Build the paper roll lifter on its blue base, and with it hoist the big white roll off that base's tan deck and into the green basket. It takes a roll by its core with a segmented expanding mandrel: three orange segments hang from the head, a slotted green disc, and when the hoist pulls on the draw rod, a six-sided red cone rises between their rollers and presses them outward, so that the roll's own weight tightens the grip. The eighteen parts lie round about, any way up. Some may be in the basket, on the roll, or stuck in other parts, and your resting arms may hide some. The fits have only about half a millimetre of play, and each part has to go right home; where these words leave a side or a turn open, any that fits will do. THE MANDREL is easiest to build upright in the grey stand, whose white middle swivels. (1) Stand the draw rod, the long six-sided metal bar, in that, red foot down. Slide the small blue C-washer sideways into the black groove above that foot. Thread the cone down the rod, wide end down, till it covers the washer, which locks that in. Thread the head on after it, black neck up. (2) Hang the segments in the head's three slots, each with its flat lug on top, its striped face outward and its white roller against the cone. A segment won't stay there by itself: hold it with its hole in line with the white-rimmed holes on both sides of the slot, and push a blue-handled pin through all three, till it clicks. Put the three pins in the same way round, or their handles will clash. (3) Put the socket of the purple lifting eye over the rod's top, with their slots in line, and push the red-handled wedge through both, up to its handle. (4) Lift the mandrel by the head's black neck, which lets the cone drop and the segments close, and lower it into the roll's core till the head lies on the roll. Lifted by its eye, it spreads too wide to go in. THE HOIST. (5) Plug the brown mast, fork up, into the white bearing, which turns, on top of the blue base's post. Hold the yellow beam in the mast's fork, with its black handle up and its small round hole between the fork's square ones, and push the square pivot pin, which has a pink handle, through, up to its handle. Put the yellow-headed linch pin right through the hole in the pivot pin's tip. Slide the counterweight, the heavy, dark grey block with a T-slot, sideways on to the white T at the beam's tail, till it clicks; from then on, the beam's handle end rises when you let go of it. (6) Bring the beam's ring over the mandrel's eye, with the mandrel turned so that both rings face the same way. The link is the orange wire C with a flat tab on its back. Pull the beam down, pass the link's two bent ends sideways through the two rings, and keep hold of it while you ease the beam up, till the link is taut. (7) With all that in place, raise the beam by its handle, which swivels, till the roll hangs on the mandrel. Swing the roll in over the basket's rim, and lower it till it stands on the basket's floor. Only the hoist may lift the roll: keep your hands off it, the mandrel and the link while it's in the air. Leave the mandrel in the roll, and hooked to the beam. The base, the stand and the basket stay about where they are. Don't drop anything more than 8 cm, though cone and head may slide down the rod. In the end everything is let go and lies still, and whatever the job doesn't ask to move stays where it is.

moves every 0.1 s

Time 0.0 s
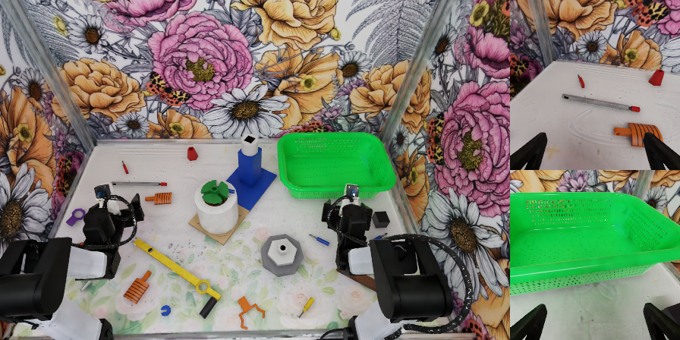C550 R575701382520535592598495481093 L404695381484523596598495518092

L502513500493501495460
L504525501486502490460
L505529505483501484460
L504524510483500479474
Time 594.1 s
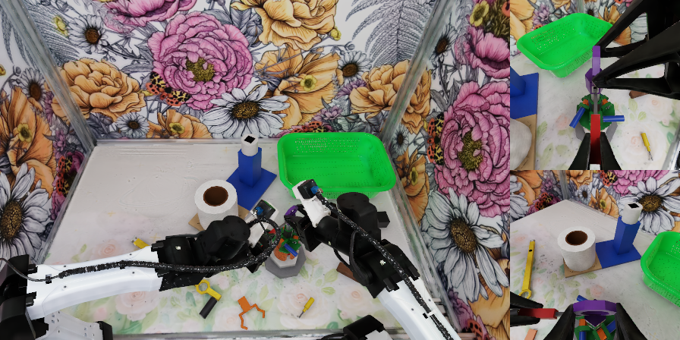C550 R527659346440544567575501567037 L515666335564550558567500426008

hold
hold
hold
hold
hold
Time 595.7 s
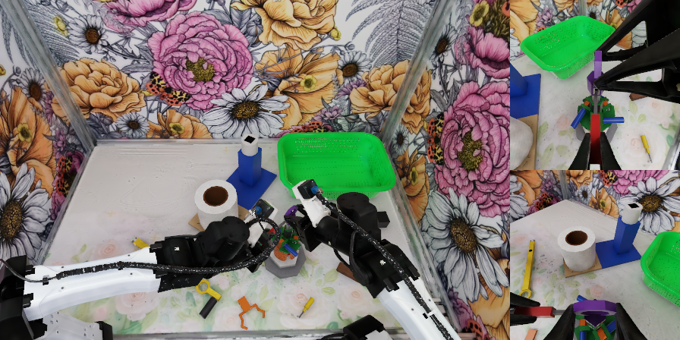C550 R527659346440544567575501567037 L514665334564549559568500427008

L493506494
L495505495499502501492
L497503497
L500503500
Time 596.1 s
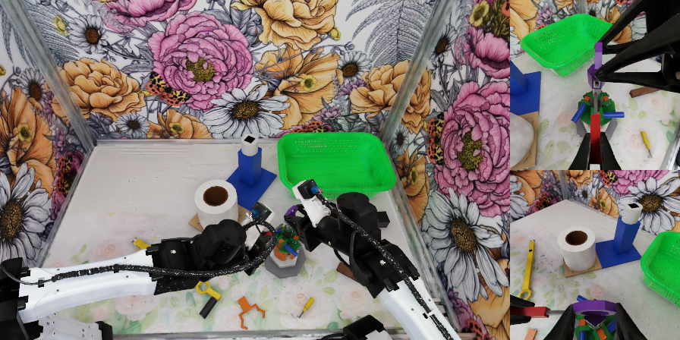C550 R527659346440544567575501567037 L513666333564549559568500427008

L502502503
L503502504499501501492
L505502505
L505502505
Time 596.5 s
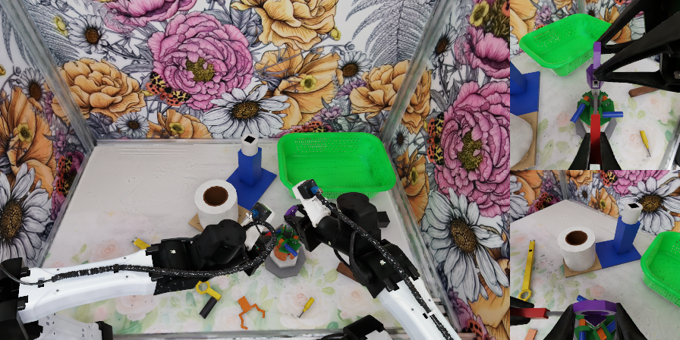C550 R527659346440544567575501567037 L513666333564549558567499426008

L505501504
L504501505
L504501505
L504501505
L504501505
L504501504
L504500502
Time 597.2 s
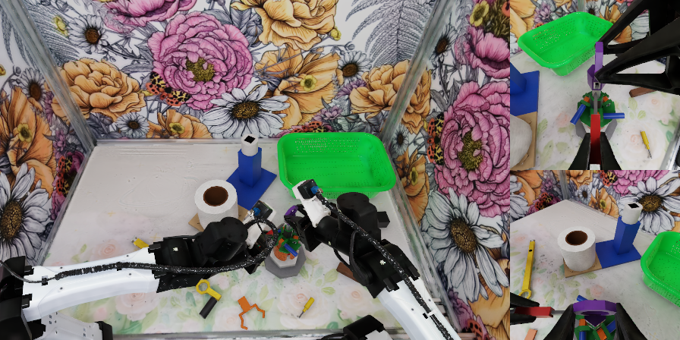C550 R527659346440544567575501567037 L514666334564550558567499426008

L502499500
hold
hold
hold
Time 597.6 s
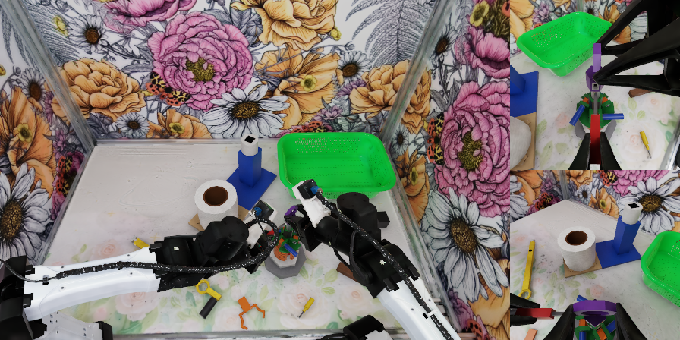C550 R527659346440544567575501567037 L514666334564550558567499426008

hold
L501500501
L502500502
L502500502501499500492
L502500503
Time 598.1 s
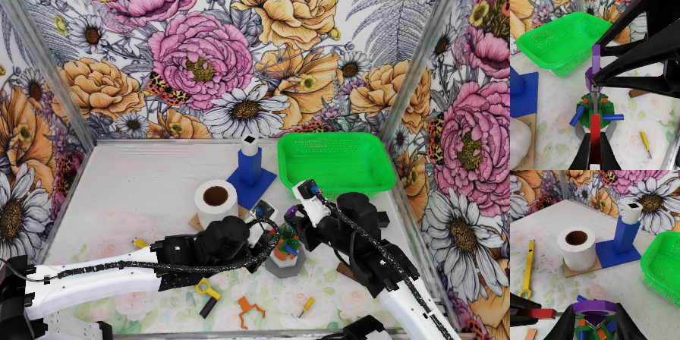C550 R527659346440544567575501567037 L515666334564550558567500426008

L501500502
L501499502
L501498502
L501498502
L501498502
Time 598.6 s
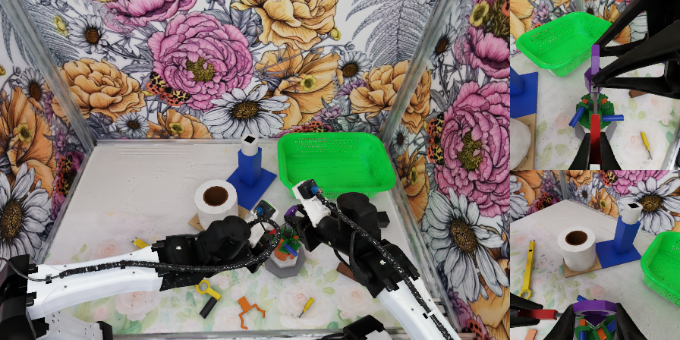C550 R527659346440544567575501567037 L515666335564551558567500426008

hold
hold
hold
hold
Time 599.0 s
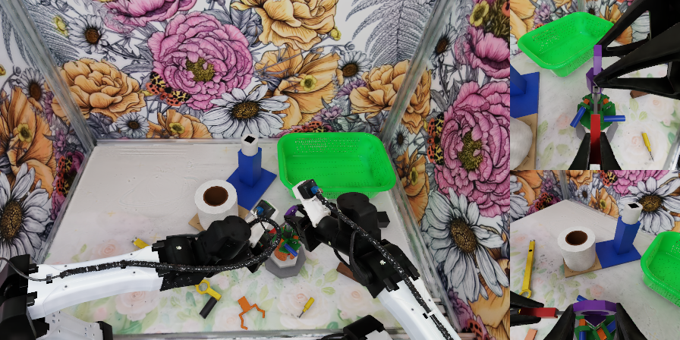C550 R527659346440544567575501567037 L515666335564550558567500426008

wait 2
L500499498
L500499497
L498499495
L495499495
L494500493
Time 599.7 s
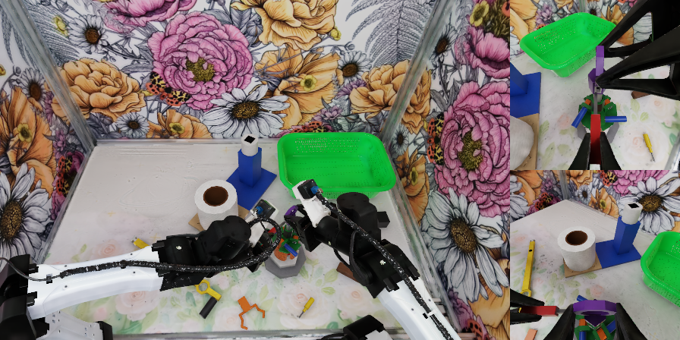C550 R527659346440544567575501567037 L515666335563550559568501427008

L492500490
L493500490
L492501492
L493502494
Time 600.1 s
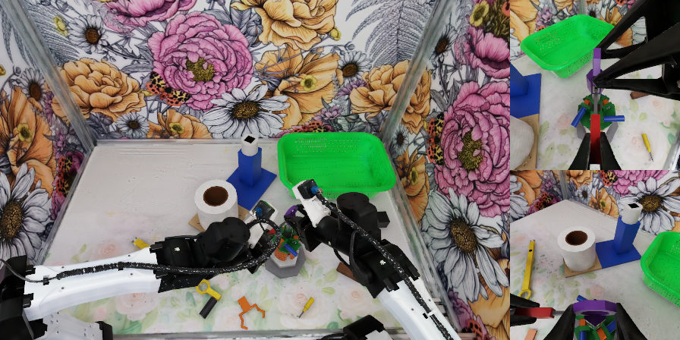C550 R527659346440544567575501567037 L514665334564549559568501427008

L493504494
L494504494498501500492
L494504494
L497503497
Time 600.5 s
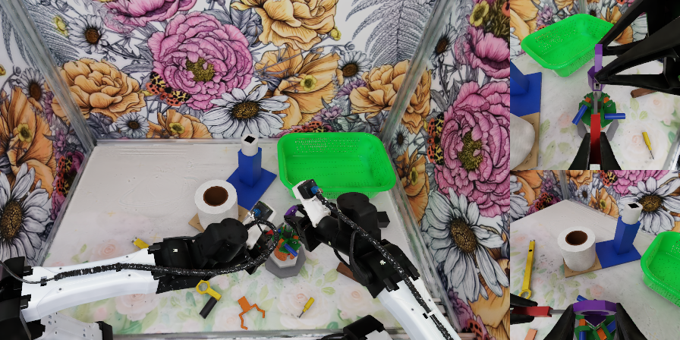C550 R527659346440544567575501567037 L513666334563549559568501427008

L500502500
L503503502
L504503503
L504503502
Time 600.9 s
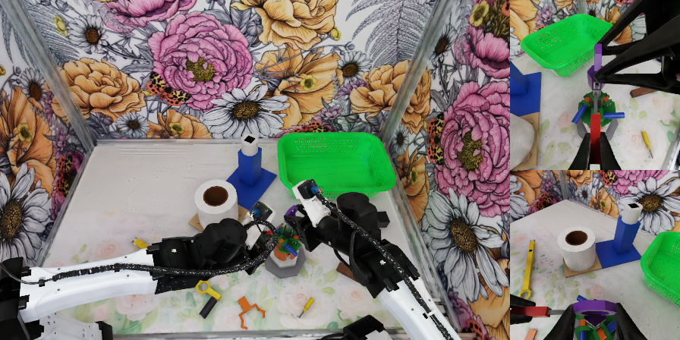C550 R527659346440544567575501567037 L513666334564549559568501426008

L504502502
L504502502
L504502502
L504502503
L504502503
L503502503
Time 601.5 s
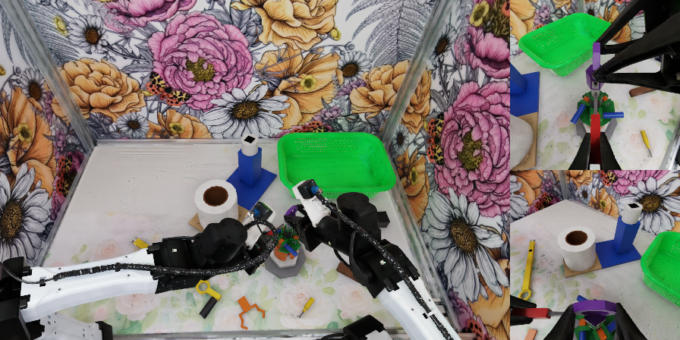C550 R527659346440544567575501567037 L513666334564550558567500426008

L503501502
L502498501
L501497501
hold
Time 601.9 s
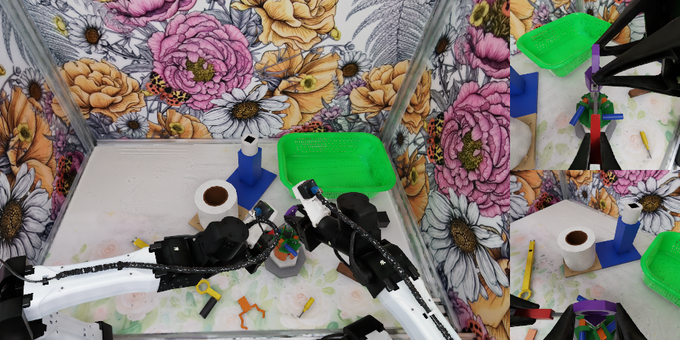C550 R527659346440544567575501567037 L514666334565550558567500425008

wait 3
L501501501500499500492
L502501502
L502502502
L502500502
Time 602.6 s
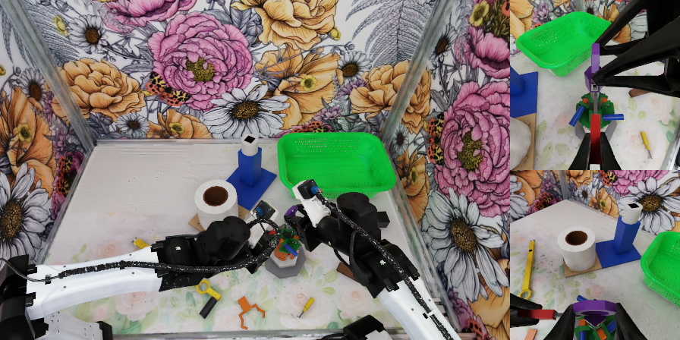C550 R527659346440544567575501567037 L515667334564551557567500426008

L501499502
L501498502
L500498502
L500498502
L501498502
L501498501
L501498501
L500498501
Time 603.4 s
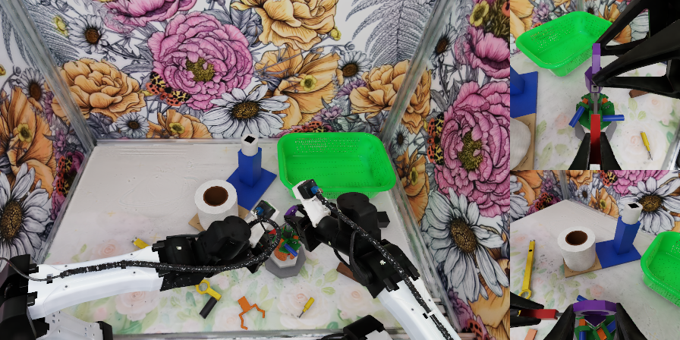C550 R527659346440544567575501567037 L515667335564551558567499426008

L500498501
hold
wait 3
L500499501
L501499501
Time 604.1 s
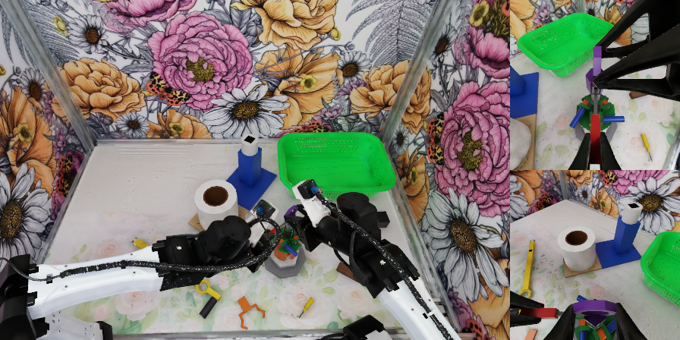C550 R527659346440544567575501567037 L515666335564550558567499426008

hold
hold
L501502501
L501502501
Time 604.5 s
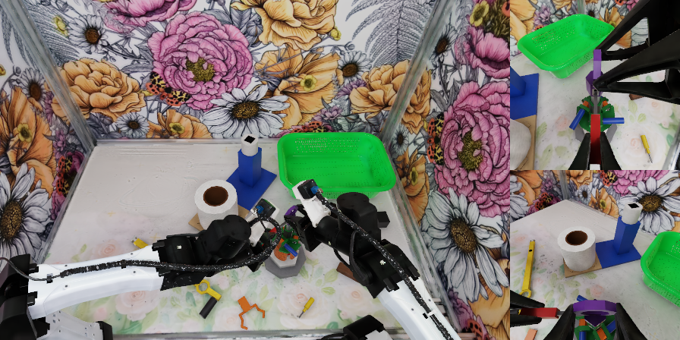C550 R527659346440544567575501567037 L515666335564550558567499426008

L501502501
hold
L501501500
L502500501
L502500501
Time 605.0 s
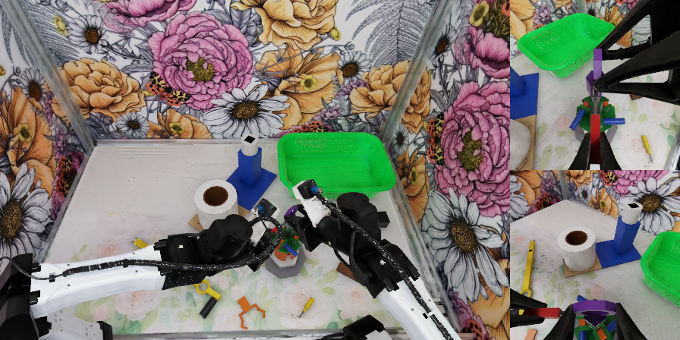C550 R527659346440544567575501567037 L516666336564550558568499426008

L502499501
L501500501
hold
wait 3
L501500501
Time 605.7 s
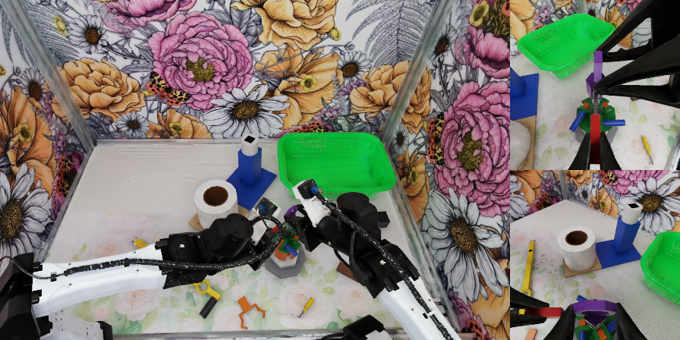C550 R527659346440544567575501567037 L516666336564550558568499426008

L502500502
L503500502
L503500502
L503500502
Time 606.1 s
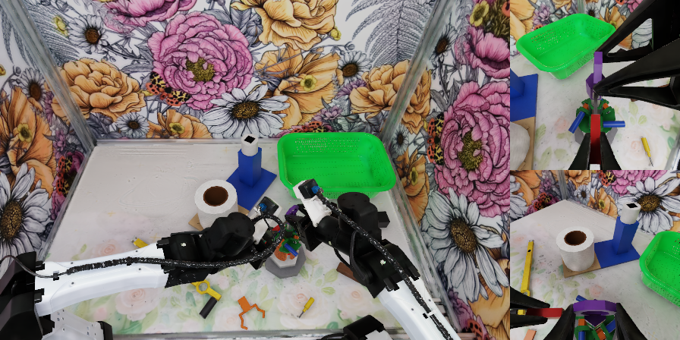C550 R527659346441544567575500566037 L517666337564550558568499426008

L503500503
L503500503
L503500503
L502500502
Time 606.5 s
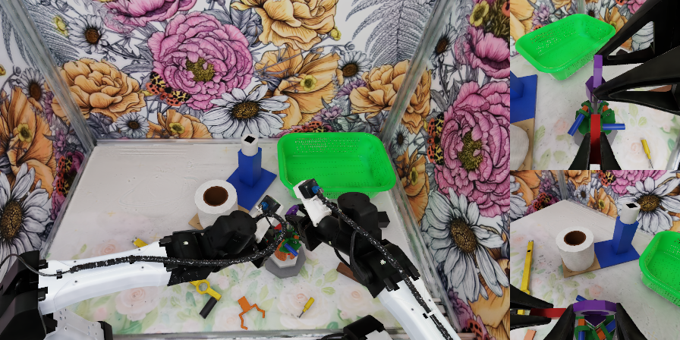C550 R527659346441544567575500566037 L518666337564550558568499426008

hold
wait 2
L501500501
L502500502
L502500502
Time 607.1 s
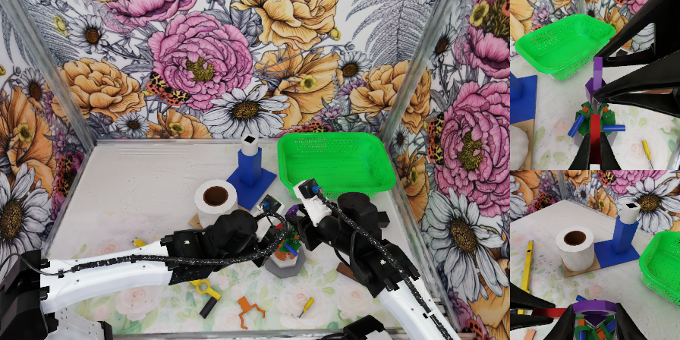C550 R527659346441544567575500566037 L518666338564550558568499426008

L502500502
L502500502
L503500503
L503500503
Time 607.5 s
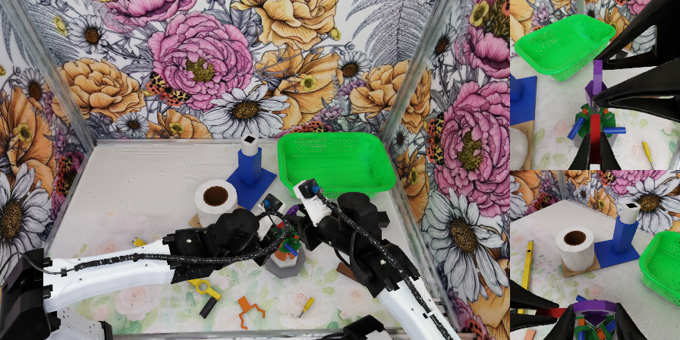C550 R527659346441544567575500566037 L519666338564550558567499426008

L503500503
L502500501
hold
hold
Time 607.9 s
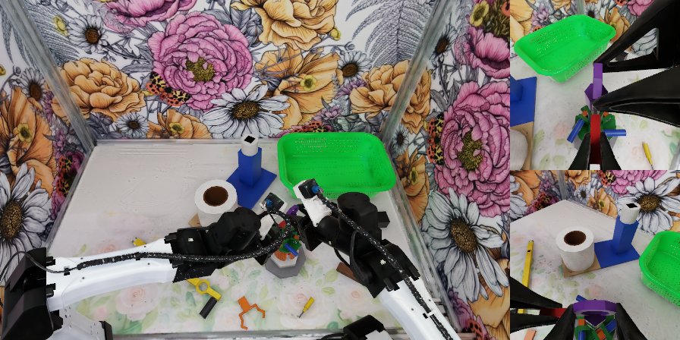C550 R527659346441544567575500566037 L520666339564550558567499426008

hold
L501499501
L502499502501500500492
L502499502
L502499503
L503498503
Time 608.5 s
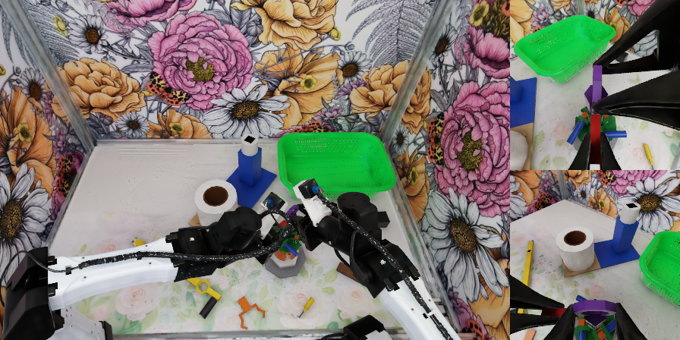C550 R527659346441544567575500566037 L520666340564550558567500426008

L503498504
L503498503501500499492
L502498503
L502498503
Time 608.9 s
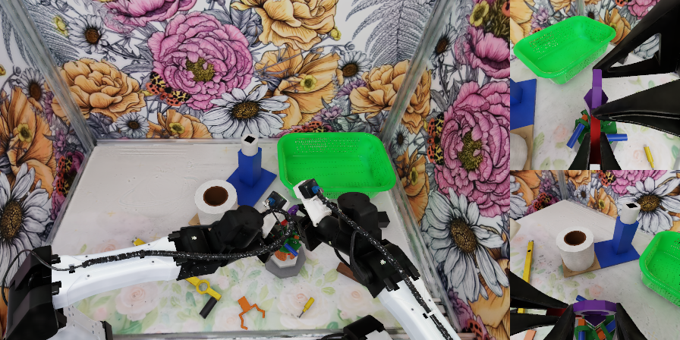C550 R527659346441544567575500566037 L521666340564550558567500426008

L502498502
L501498502
L500498501
L500498501
L500498501
L500498501
L500498501
L500498501
L500498501
L500498500
L500498501
L500498501
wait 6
R499500500
L501498501
L501498501
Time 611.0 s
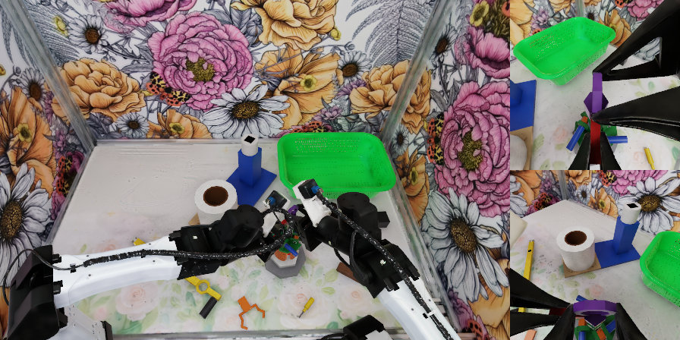C550 R527659346441544567575500566037 L521666341565549558567500426008

L501498501
L501498501
R499500499 L501498501500499499492
L501498502
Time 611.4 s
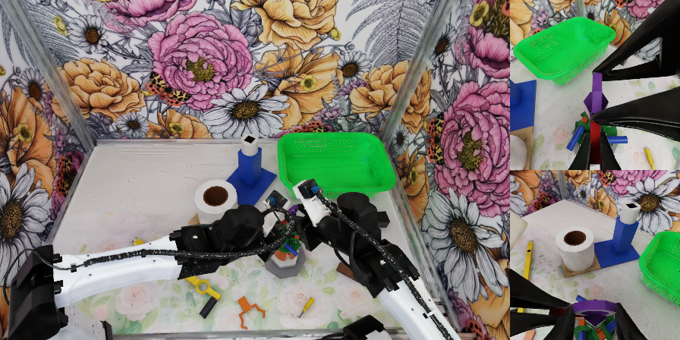C550 R527659346441544567575500566037 L521666341564549558567500426008

R499500499499499500490 L501498502
L501498502
R498500499 L501498502
R498500499 L501498502
R499500499 L501498502
R499500499 L501498502
R498500499 L501498502
R498500498 L501498501
R498500498 L501498502
R499500499 L501498502
R500499500500499500523 L500499500500499499523
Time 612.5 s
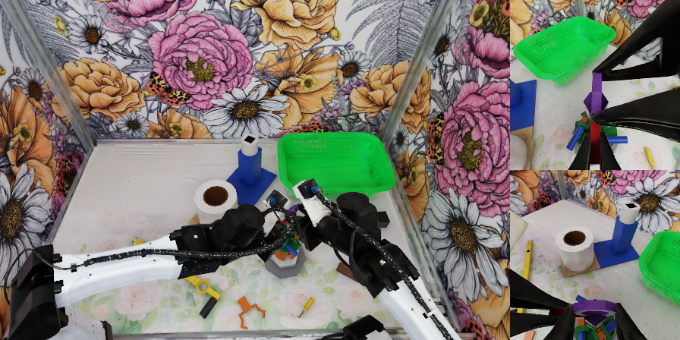C550 R527659346441544568575500566037 L521666341564550558567500426008

R502499501500500500523 L498500498500500500523
R502499502500500500520 L498501498500500500518
R500497501 L500502494
R499497500 L501503494
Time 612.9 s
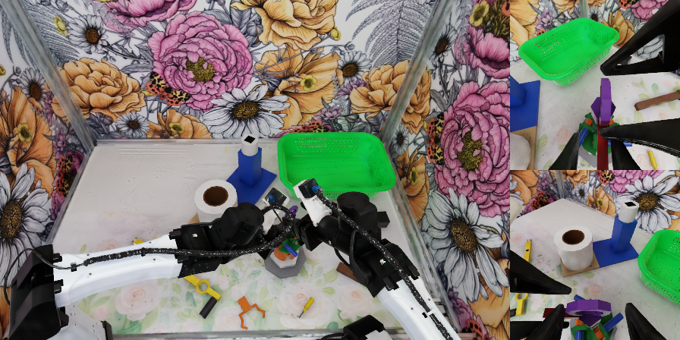C550 R528659347442545568576500565058 L521665342563549560569501427030

R499497500 L501502493
R500497500 L501503493
R500497500 L501502493
R500497500 L501502494
R500497500 L501503494
R500497500 L500503495
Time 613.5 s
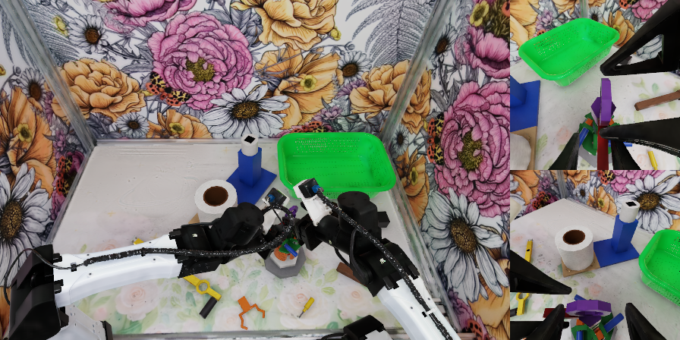C550 R528659347441545567575501566058 L521665342563549560569501427030

R500497500 L500503496
R500497500 L499502496
R500497500 L499502496
R500497501 L499501496
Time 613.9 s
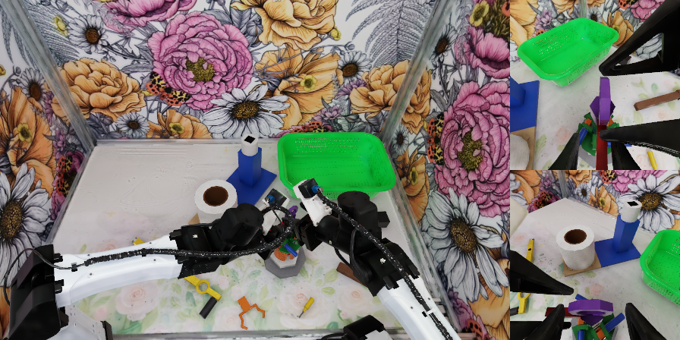C550 R528659346440545566575501567058 L521666342564549560568500427030

R501497501 L499501497
R501497501 L499501497
R501498502 L499501497
R501499502 L499501498
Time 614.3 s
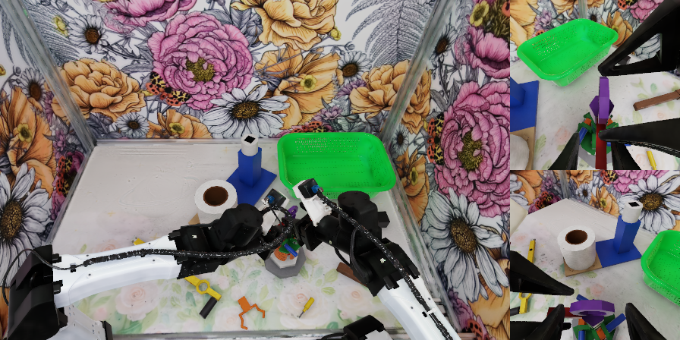C550 R527659346440545566574501567058 L521665342564549559568500427030

R502499502 L499502498
R502499502 L499502499
R502499502 L499502499
R501499502 L499502499
R501499502 L499502500
R501499502 L499502500
R501499502 L499502500
R501499502 L499502500
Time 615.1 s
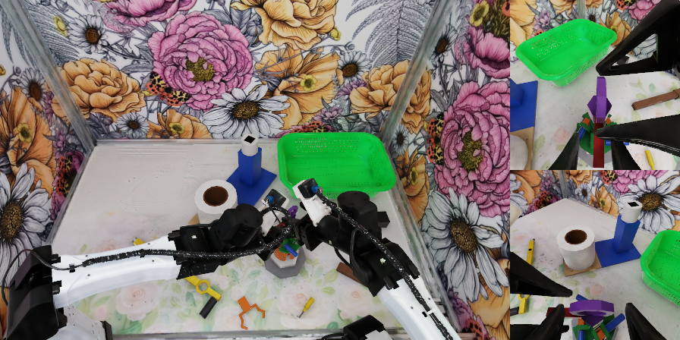C550 R527659346440545566575501567058 L521665341564548559568500426030

R504503493497499499500 L492499499500498502500
R506507483494497498500 L486496498501496502500
R509505480493497498500 L483494495501496502500
R509502479494497499500 L483494495501496502500
R508499481496497500485 L484496496501496502500
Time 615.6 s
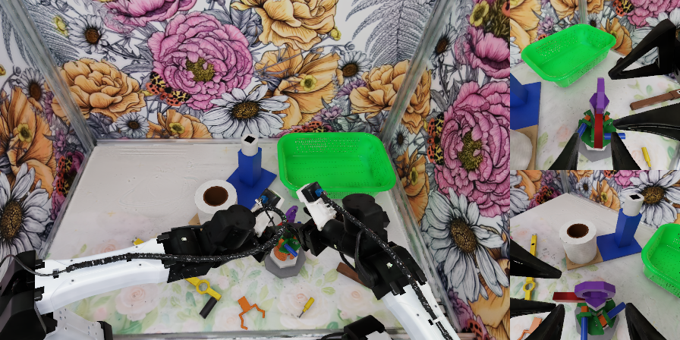C550 R529659343441548564574502567058 L518661339565547560568499427030

R507497482497497500485 L484501497500497503500
R508503484497497500492 L481506502500496504500
R509509485497497500500 L479506508500495504500
R509514486498497499500 L481506511500495502500
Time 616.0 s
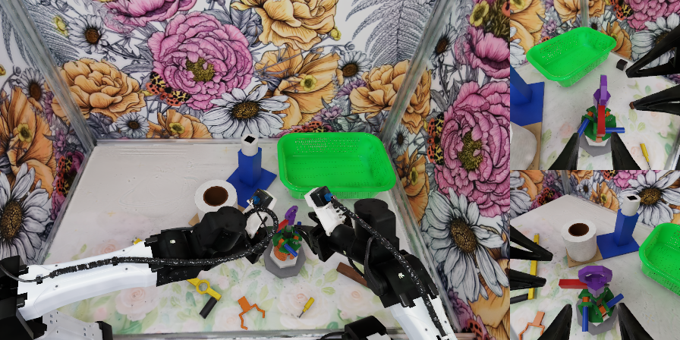C550 R533657339440547565574502567044 L514658337565545561569499427030

R507519487497497499500 L484505511500496501500
R504523489498497499500 L483507515500495501500
R503524492499497499500 L483507517500494500500
R506529496500499498500 L479509520500493500500
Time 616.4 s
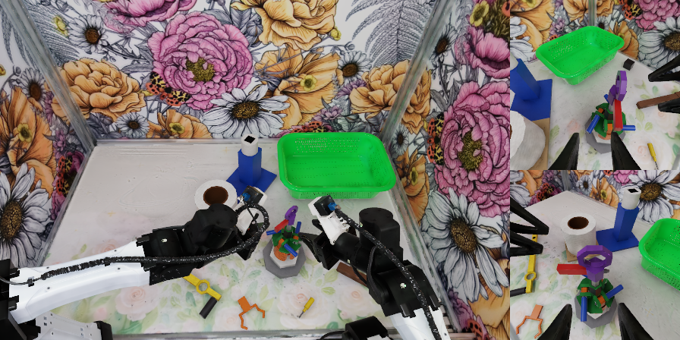C550 R536662337441548565574501567044 L509659340562545564572499431030

R509529500501502497500 L478510521499493501500
R507523502502502498500 L483508517499494501500
R502518503 L486508515499495501500
R500514504502501500500 L487511512499496501500
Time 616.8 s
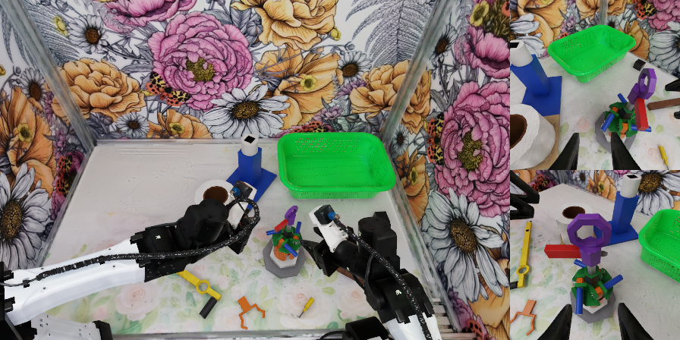C550 R537669336443549566575499566044 L504660344559546567575498434030

R499514504 L486512513499496502500
R500513504 L487510512499496502500
R499511503 L490507510500496501500
R497509502499499501500 L491508509500497501500
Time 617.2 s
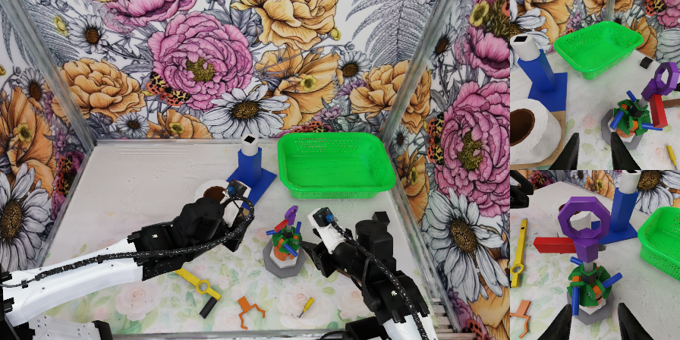C550 R537672337444549567576498565044 L501662346557547568577499436030

R494508500499498501500 L490509509499497501500
R493508500498497501500 L490508510499496502500
R492511499497496501500 L490508509499497502500
R495511500496498501500 L493507507499497502500
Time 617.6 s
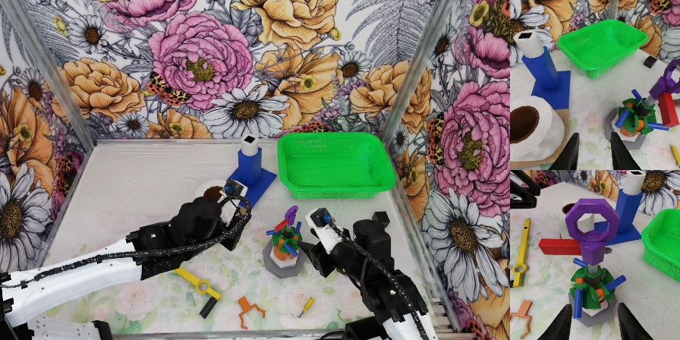C550 R536673337442549565574498567044 L499663347555547569578499438030

R496510499497498501500 L494507506
R496508499497499501500 L495507505
R497508499 L495507505
R497508500 L495507505
